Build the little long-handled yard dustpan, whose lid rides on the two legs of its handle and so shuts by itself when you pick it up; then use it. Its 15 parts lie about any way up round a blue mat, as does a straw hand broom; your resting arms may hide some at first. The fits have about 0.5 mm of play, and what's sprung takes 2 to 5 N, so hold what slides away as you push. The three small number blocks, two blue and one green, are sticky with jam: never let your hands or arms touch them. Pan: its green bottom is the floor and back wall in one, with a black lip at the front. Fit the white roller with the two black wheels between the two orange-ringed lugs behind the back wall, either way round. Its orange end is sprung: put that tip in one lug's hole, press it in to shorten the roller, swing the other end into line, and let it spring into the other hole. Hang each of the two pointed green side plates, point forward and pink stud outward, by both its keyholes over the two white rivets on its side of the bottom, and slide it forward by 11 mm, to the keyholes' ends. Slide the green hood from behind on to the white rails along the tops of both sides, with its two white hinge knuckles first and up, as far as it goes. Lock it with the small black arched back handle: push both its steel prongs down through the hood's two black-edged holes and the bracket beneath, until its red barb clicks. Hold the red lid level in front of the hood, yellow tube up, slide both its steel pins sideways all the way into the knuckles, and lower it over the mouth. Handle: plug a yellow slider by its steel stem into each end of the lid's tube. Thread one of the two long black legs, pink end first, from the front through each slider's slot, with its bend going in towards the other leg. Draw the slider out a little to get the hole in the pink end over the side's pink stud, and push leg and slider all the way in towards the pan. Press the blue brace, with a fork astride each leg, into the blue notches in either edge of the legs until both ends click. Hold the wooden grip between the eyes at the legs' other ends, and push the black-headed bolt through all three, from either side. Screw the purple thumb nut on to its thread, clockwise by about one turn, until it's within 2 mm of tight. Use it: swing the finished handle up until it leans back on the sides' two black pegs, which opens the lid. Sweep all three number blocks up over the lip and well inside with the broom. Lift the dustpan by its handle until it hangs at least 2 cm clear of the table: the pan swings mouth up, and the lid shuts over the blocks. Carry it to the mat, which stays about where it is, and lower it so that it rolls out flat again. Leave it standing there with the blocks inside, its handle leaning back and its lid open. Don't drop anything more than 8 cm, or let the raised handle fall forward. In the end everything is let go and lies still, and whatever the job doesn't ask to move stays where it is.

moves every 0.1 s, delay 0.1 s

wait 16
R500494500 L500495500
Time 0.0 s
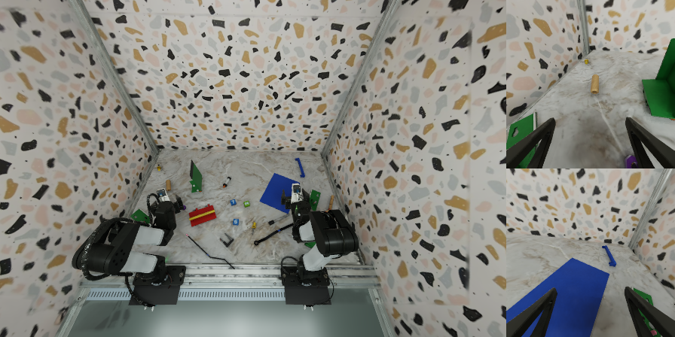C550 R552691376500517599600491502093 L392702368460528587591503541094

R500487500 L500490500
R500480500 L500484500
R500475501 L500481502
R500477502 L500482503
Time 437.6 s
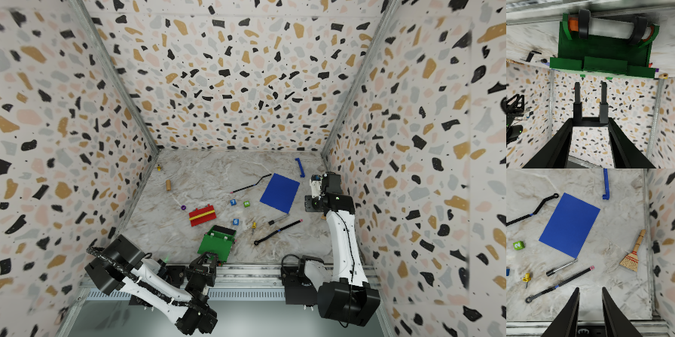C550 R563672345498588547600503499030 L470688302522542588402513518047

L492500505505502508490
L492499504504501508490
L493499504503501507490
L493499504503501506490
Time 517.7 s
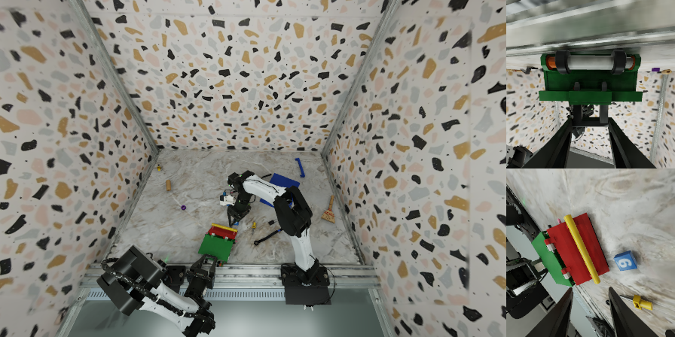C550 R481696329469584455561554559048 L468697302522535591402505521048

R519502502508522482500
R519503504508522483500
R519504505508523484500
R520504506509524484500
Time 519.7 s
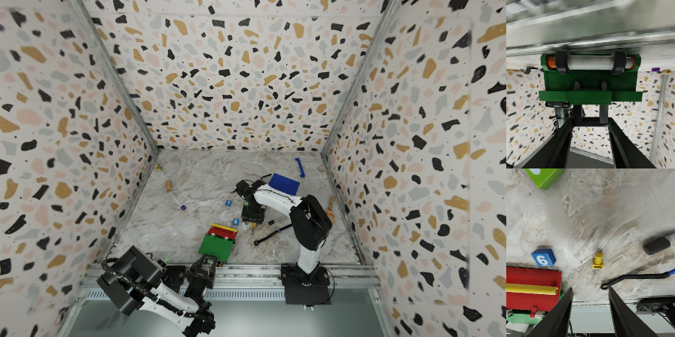C550 R500705335493599485598504480048 L468697302522535591402505521048

R512500507506506496500
R509499507506504497500
R509499507506503497500
R508499506506502497500
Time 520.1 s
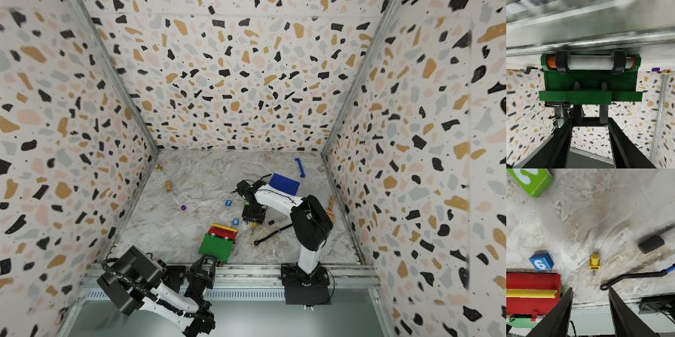C550 R501705336494599486597503476048 L468697302522535591402505521048

R508500506506501497500
R508500506506501497500
R508500505505501497500
R508499505505501497500
R508499505505501497500
R508499505505501497500
R508499505505501497500
R508499505505501497500
R507499505505501498500
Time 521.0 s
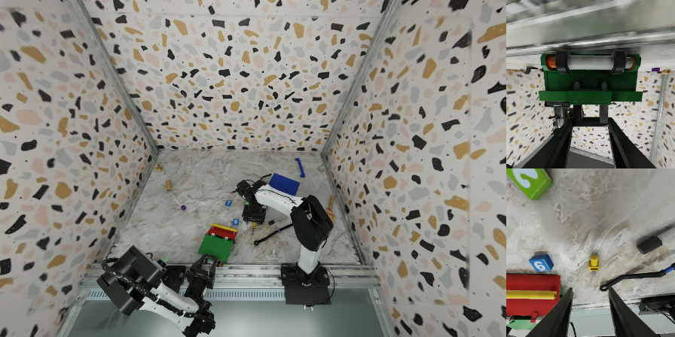C550 R501705337495599487597502475048 L468697302522535591402505521048

R505500504504501498500
R503500503
R501501502
hold
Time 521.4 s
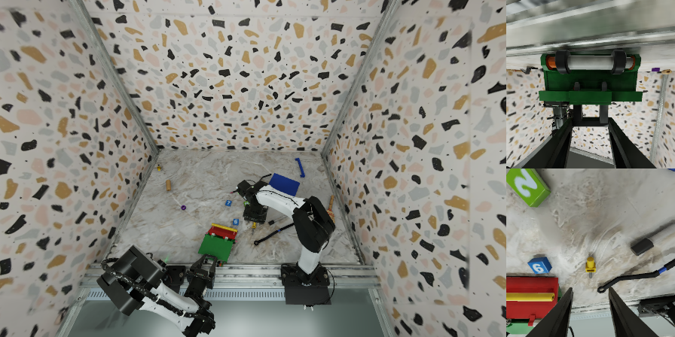C550 R503704337496599491597501475048 L468697302522535591402505521048

hold
hold
R500507500
R501512500500500500500
R501516500
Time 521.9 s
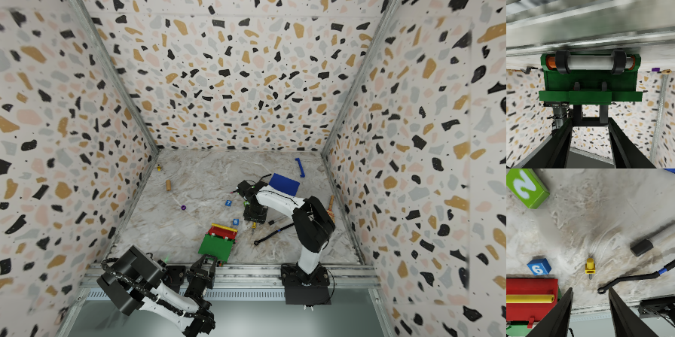C550 R503705337497600491597501474048 L468697302522535591402505521048

R499518501499500501500
R498519502
R498520501
R498520500
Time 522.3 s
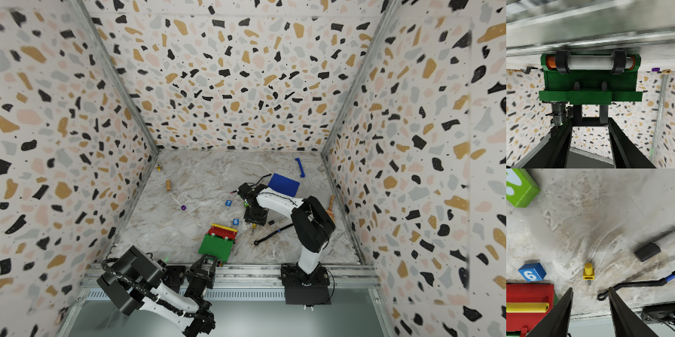C550 R503709337496600492597502474048 L468697302522535591402505521048

R498517500
R498516500
R498515499
R499517498
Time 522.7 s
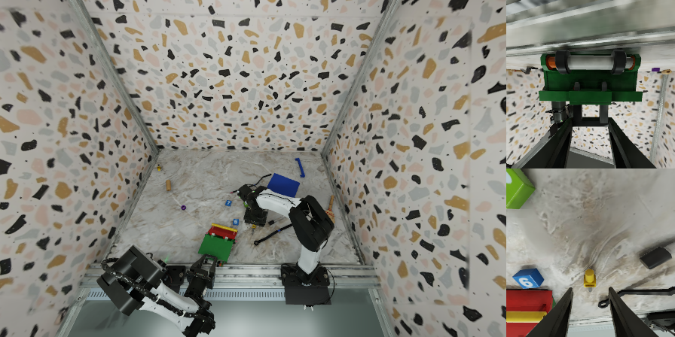C550 R503712338495600493597503474048 L468697302522535591402505521048

R499518497497500499500
R499517498
R499513498
R499510498
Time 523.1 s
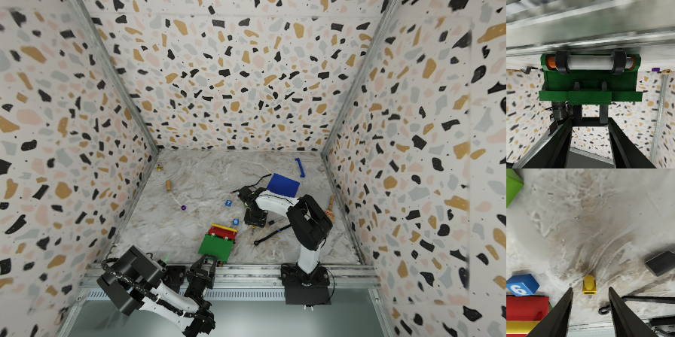C550 R503715338495600492597503474048 L468697302522535591402505521048

R499509497
R500509497
R500508496497500499500
R500508497497500499500
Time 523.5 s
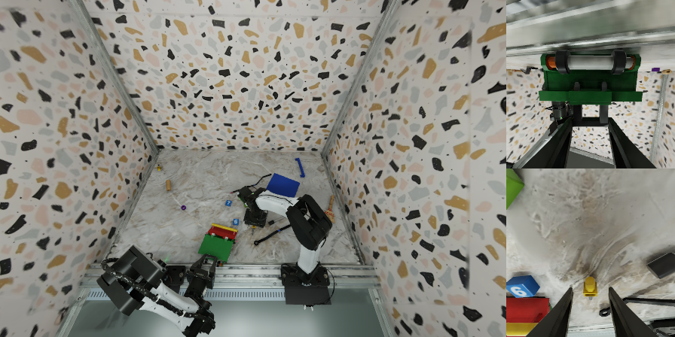C550 R503715338495600493597503474048 L468697302522535591402505521048

R500508496497500499500
R500508497497500499500
R500508496497500499500
R500508496497500499500
R500508496497500499500
R500508497497500499500
R500508497497500499500
R500507497
R499506497
R499505497
R499504497
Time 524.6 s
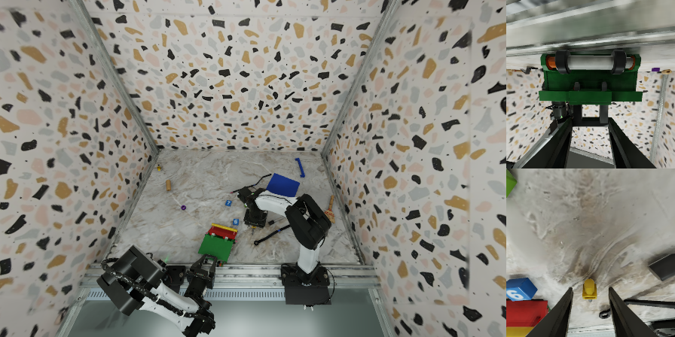C550 R503716338496600492597502474048 L468697302522535591402505521048

R499503498
R499503498
R500503498
R499503498
R499503498
R499503498
R499503498
R499503498
R499502499
hold
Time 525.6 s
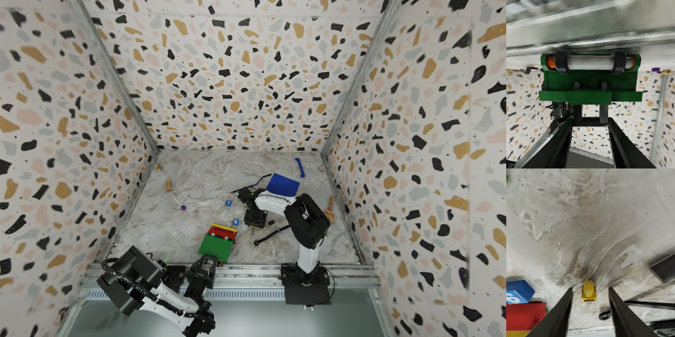C550 R503717337496600491596501474048 L468697302522535591402505521048

hold
hold
hold
R500500500500499500460
R500500500500499500460
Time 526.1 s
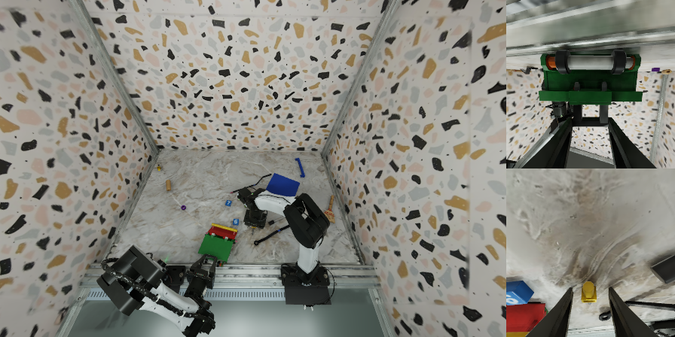C550 R503717337496599491596501474039 L468697302522535591402505521048

R500500500500499500472
R500500500500500500483
R500500500500500500483
R500500500500500500483
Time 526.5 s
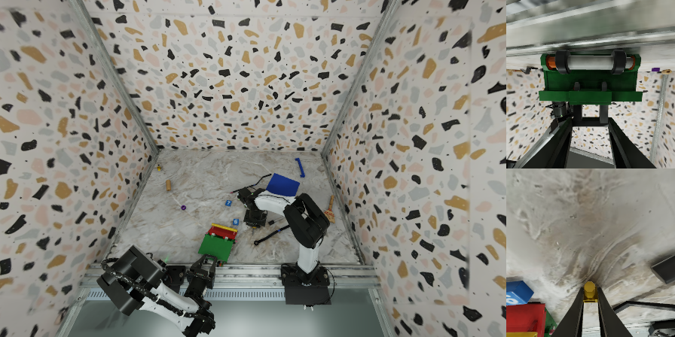C550 R503717337496599491596501474018 L468697302522535591402505521048

R500492500
R500485500
R500477500
R499471501
R499475501502495501490
R500480500503490502490
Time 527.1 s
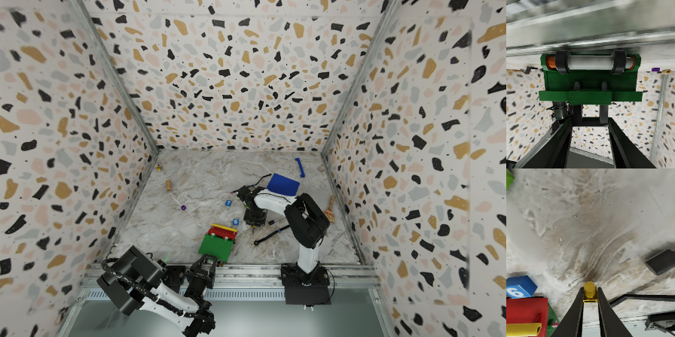C550 R503714337497599489597500474018 L468697302522535591402505521048

R501485500503485502490
R500487501503483502490
R500488502504482503490
R500488502504481503490
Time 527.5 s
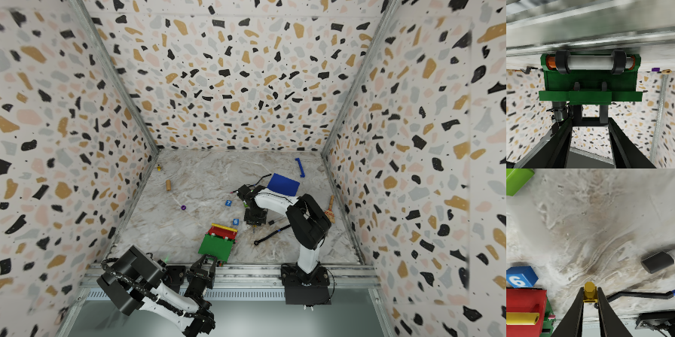C550 R503713336498599489599501485018 L468697302522535591402505521048

R500488503505481503490
R500489503505481503490
R500490503505481502490
R500490503505480502490
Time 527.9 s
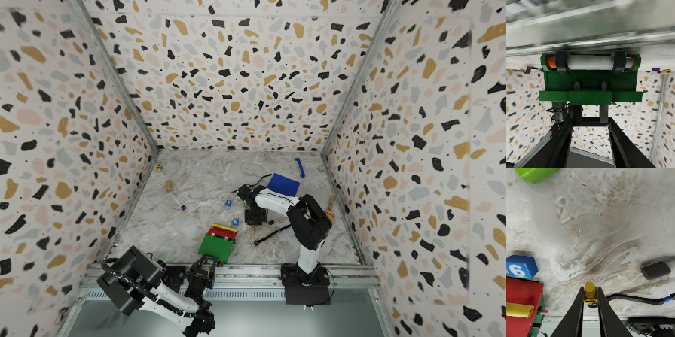C550 R503712335497599489600503499018 L468697302522535591402505521048

R500491503506480502490
R500491502506480502490
R500491502506480502490
R500491502506480502490
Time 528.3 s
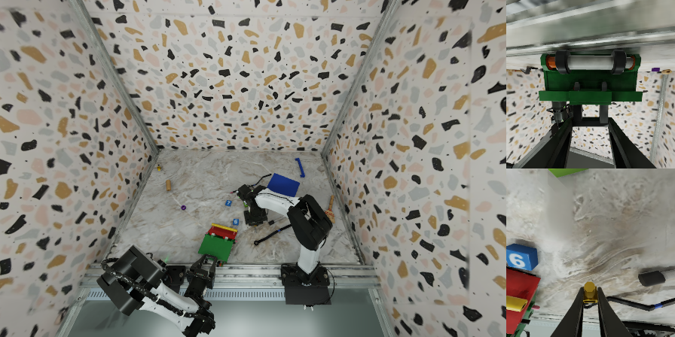C550 R503712335498600491598504518018 L468697302522535591402505521048

R500492502506480502490
R500492502506480502490
R500492502506480502490
R500492503506480502490
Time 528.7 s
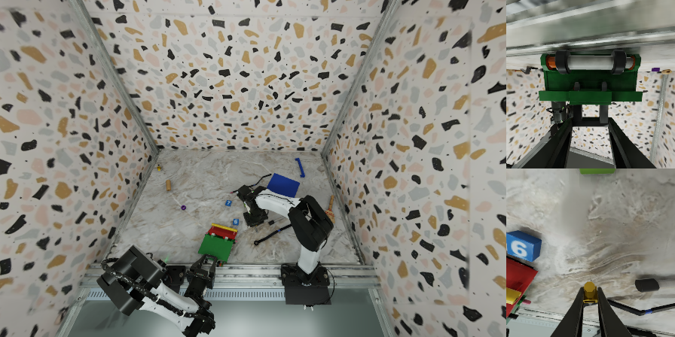C550 R504712333498600492594505534018 L468697302522535591402505521048

R500492503506480501490
R500492502505479501490
R500492502505479501490
R500492502505479502490
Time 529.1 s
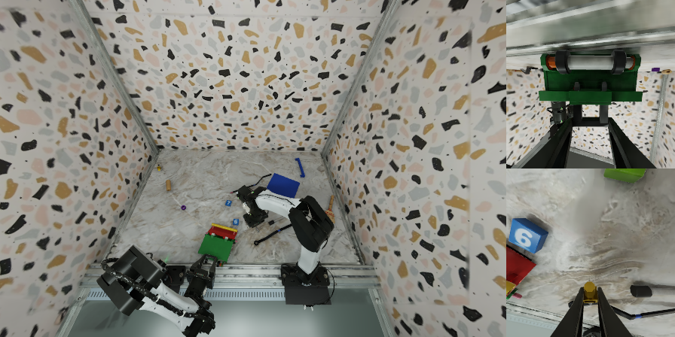C550 R504712333499600493586504550018 L468697302522535591402505521048

R500492502505480502490
R500491502505480502490
R500491502506480501490
R500492502506479501490
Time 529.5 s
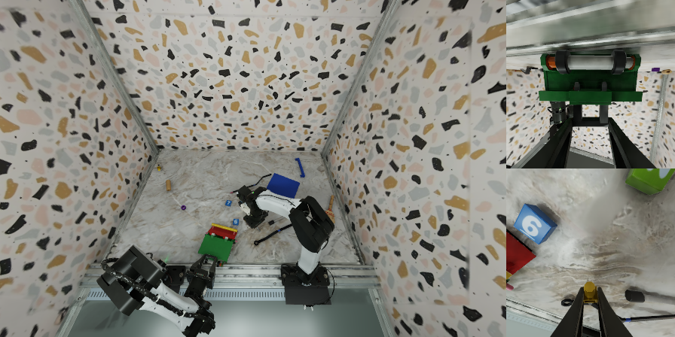C550 R505712332499600494578504563018 L468697302522535591402505521048

R501492501505479501490
R501492502505479501490
R501492502505479501490
R501492502505479501490
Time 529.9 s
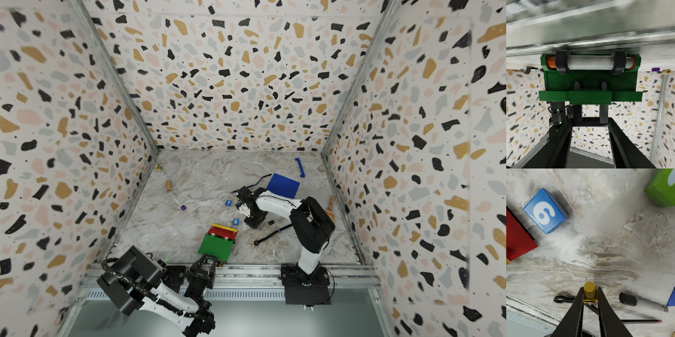C550 R506711331501600495564503577018 L468697302522535591402505521048

R501492502505479501490
R500492502505479501490
R501493501505479501490
R501493501504479501490
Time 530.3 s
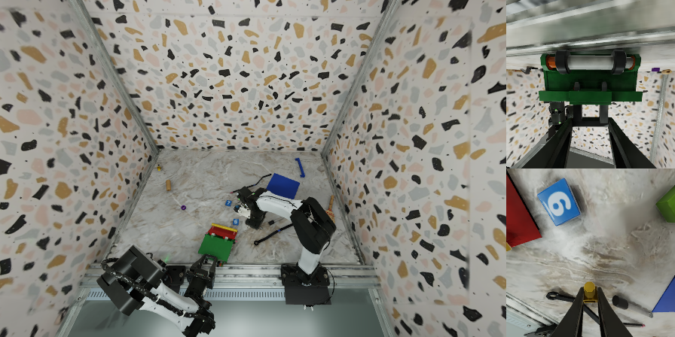C550 R508711330501600496549502587018 L468697302522535591402505521048

R501492501504479501490
R501492502504479501490
R501492502505479501490
R502493502505479501490
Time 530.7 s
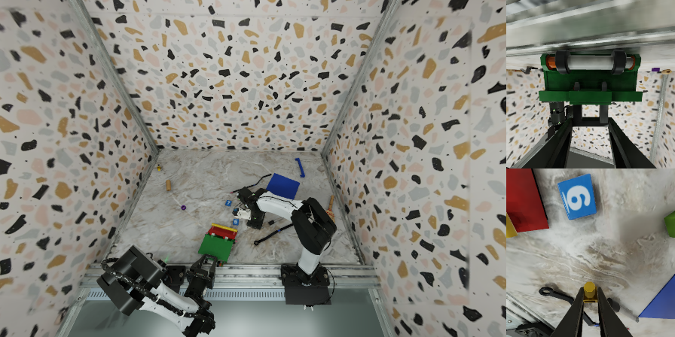C550 R509712330502600498532501595018 L468697302522535591402505521048

R502493502504479500490
R501492502504479500490
R502492502504478500490
R502492502504478500490
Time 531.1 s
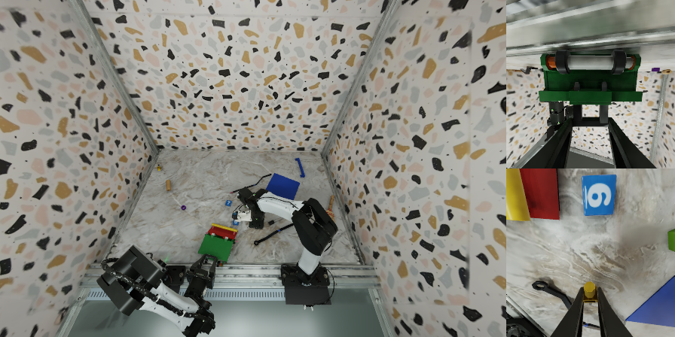C550 R511712330502600499514500599018 L468697302522535591402505521048

R502493502504478500490
R503493501504478500490
R502493501504483500490
R502492501504489501490
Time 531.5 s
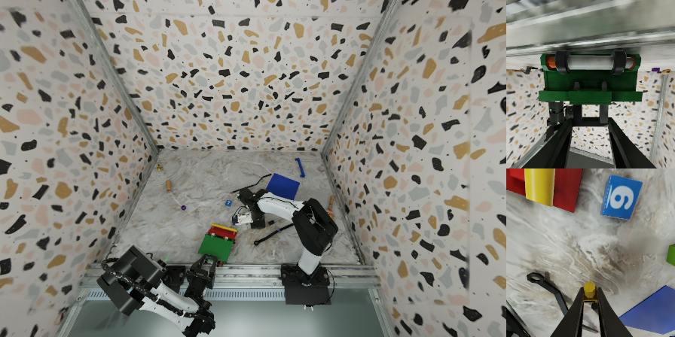C550 R512712330503600500495500600018 L468697302522535591402505521048

R501492502504494501490
R501493501503496501490
R501493502503497501490
R501493501503498501490
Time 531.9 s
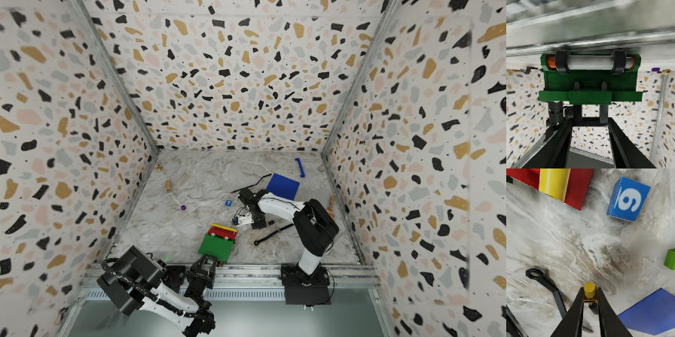C550 R513712330503600501489499599018 L468697302522535591402505521048

R501493501503498501490
R501493501503498501490
R501493501503498501490
R501493501503498501490
R501493501503499501490
R501493501503499501490
R501493501503499501490
R502493501503493500490
R503493501503487500490
R503494501503482499490
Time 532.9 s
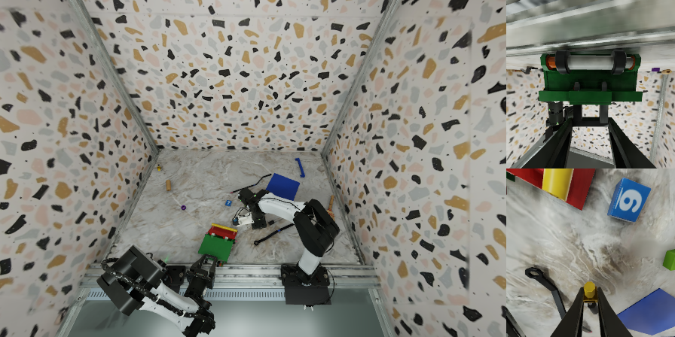C550 R513711330503600502486499599018 L468697302522535591402505521048

R504496500502480499490
R504497501502479498490
R504496501502478499490
R504496502502478499490
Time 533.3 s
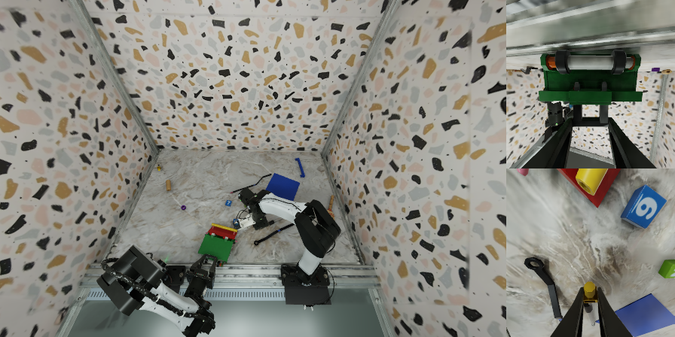C550 R515711330503600503469498595018 L468697302522535591402505521048

R504496501502477499490
R504496501502477498490
R505496501503476498490
R505496501503476498490
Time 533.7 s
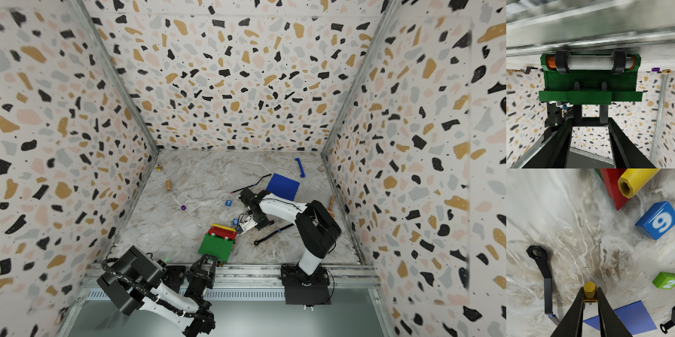C550 R517711331504600504449499586018 L468697302522535591402505521048

R506496501502476498490
R505496502502476498490
R505497502502475498490
R506497501502477498490
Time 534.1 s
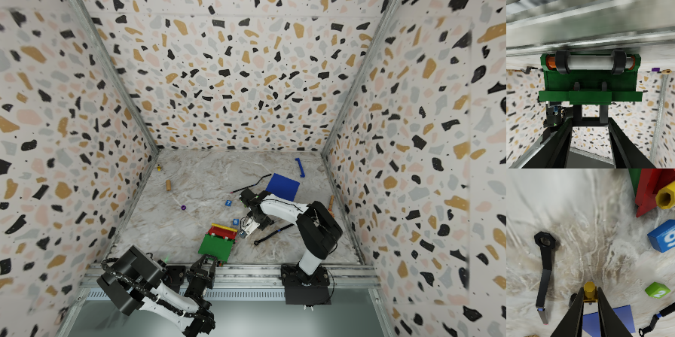C550 R518711331504600505434499575018 L468697302522535591402505521048

R506496501502479498490
R505496502502482498490
R505496502502485498490
R505497502502490498490
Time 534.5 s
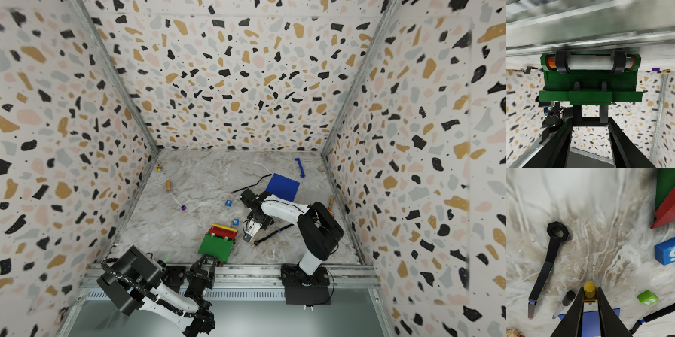C550 R520711332505600506419500558018 L468697302522535591402505521048

R504497502501494499490
R504497502501497499490
R504496502
R503496501
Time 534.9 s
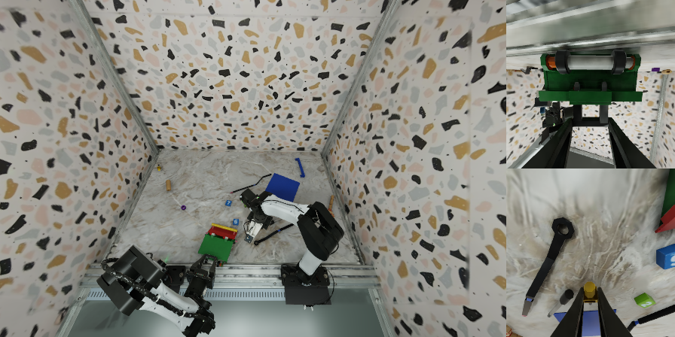C550 R520711333505600507415501553018 L468697302522535591402505521048

R503496501
R503496501
R503496501
R503496501
R503497501
R503497501
R503498500
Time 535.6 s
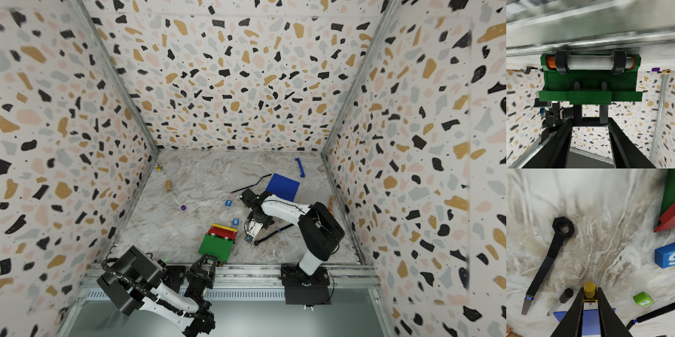C550 R520711333505600507415500552018 L468697302522535591402505521048

R502499500
R502499499
R502499499
R502499499
R502499499
R502499499
R502499499
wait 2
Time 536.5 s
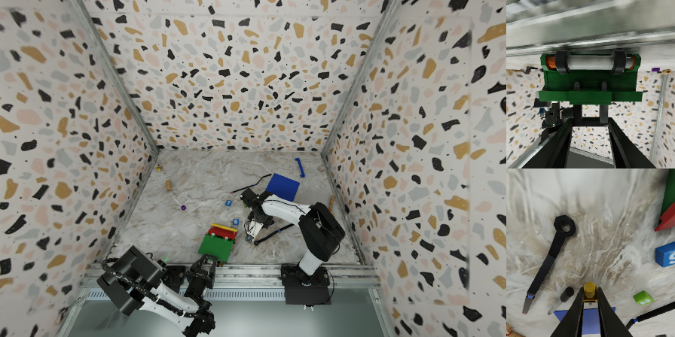C550 R521710333505600507415500552018 L468697302522535591402505521048

hold
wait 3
R500505501
R500510501
R500513501
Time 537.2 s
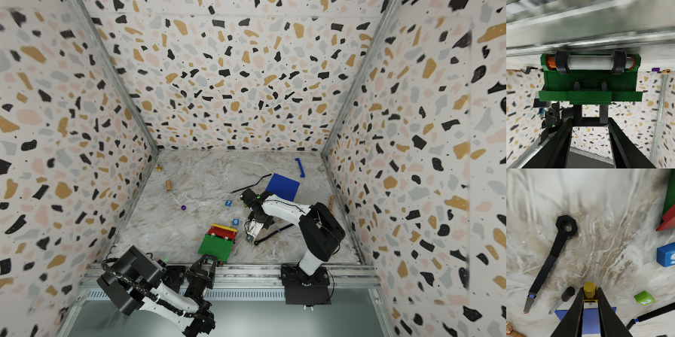C550 R521710333505600507415501552018 L468697302522535591402505521048

R499515500
R498515501
R498516502
R498517501
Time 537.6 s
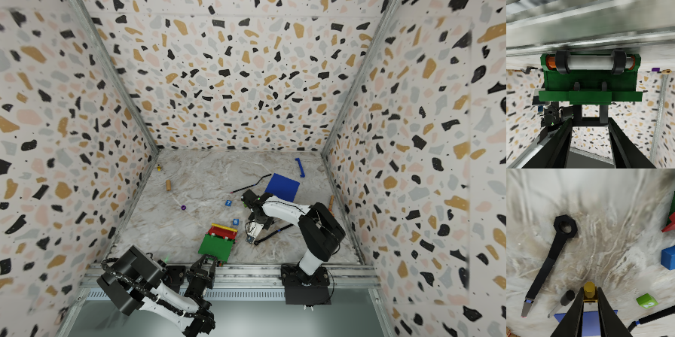C550 R521712333505600508415500552018 L468697302522535591402505521048

R499518501
R499516500
R499513500
R499510500
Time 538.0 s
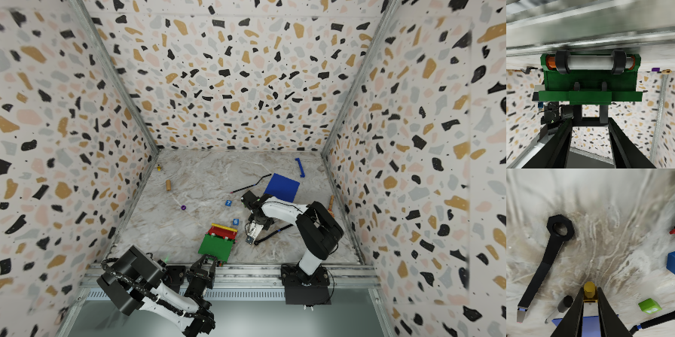C550 R521715333504600508415500552018 L468697302522535591402505521048

R499509500
R500509500
R500509500
R500509499
R500509499
R500509499
R500509499
R500509499
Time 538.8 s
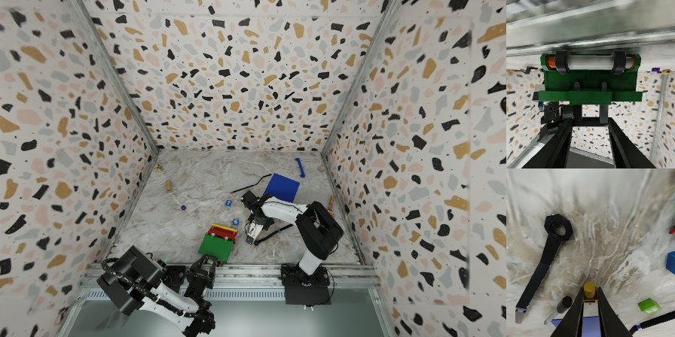C550 R521715333504600508415499552018 L468697302522535591402505521048

R500508499
R500505499
R499502500
hold
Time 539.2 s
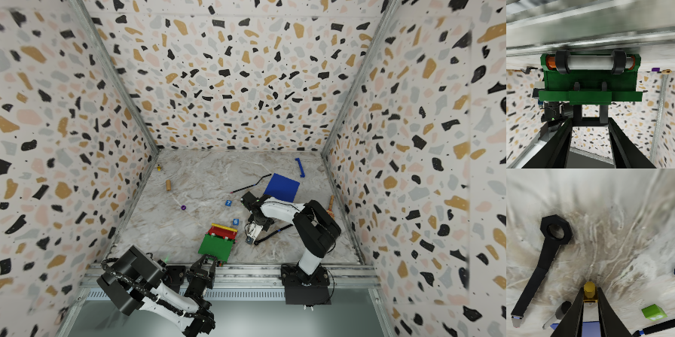C550 R521717333505600507415501552018 L468697302522535591402505521048

hold
R500501500500500500519
R500501499500500500519
R500501499500500500516
hold
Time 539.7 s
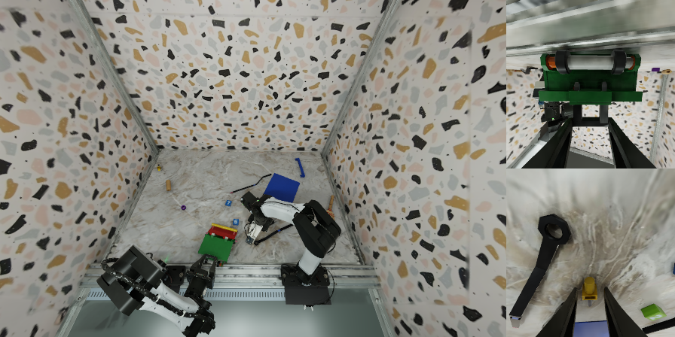C550 R521717333505600508415500552036 L468697302522535591402505521048

hold
hold
hold
hold
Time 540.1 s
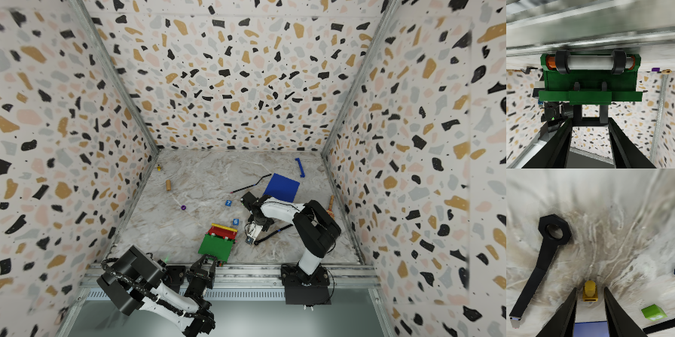C550 R521717333505600508415500552036 L468697302522535591402505521048

R500494499
R500488499
R500481499
R499476499
R497470501
R497469500
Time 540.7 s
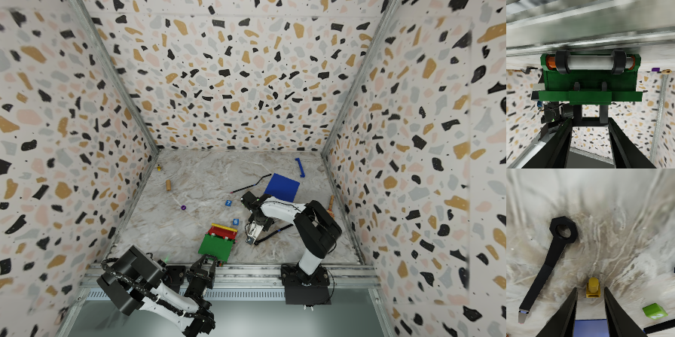C550 R522715332506600506415502552036 L468697302522535591402505521048

R498470499
R499471498
R499477497501505501512
R499483497502510501512
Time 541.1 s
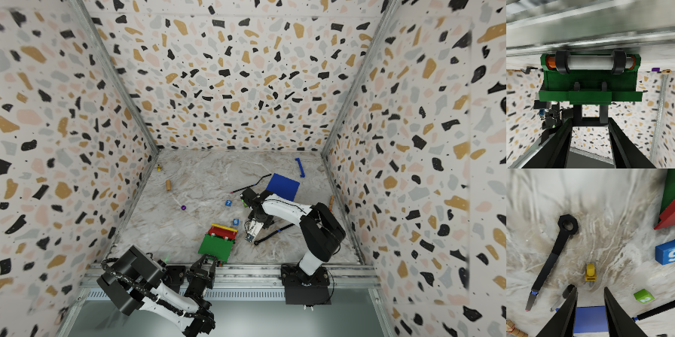C550 R521708333506600507415501553039 L468697302522535591402505521048

R498488498502514501507
R498490499503516501500
R497490500503518502500
R497490501504518502500
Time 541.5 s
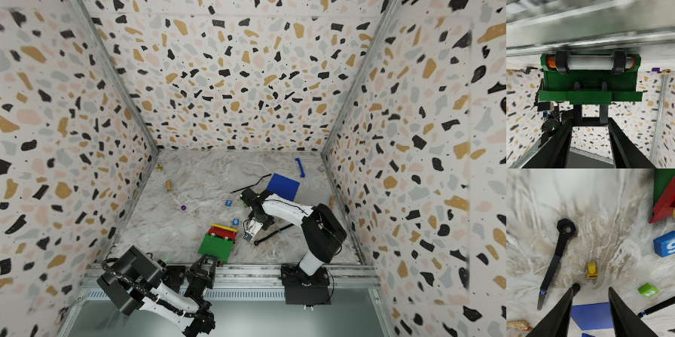C550 R521707331507600507422501563048 L468697302522535591402505521048

R497490501504518502500
R497490501504518502500
R497490500504518503500
R496490500504519503500
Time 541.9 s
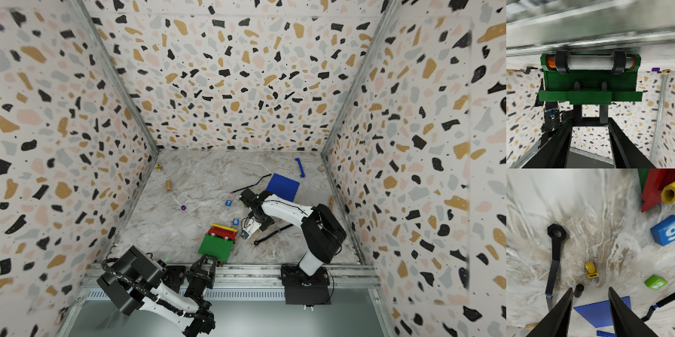C550 R521707330508599508434500575048 L468697302522535591402505521048

R496491500504519503500
R497491500504519503500
R497491501504518503500
R497491501504518503500
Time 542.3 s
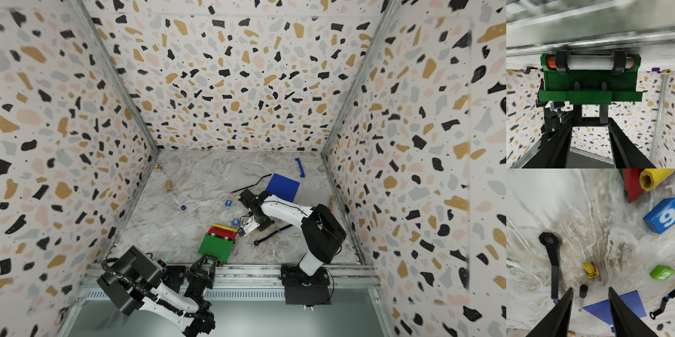C550 R520707330509599509446498584048 L468697302522535591402505521048

R497491500504518503500
R497491500504519503500
R497491500504519503500
R497492500505519503500
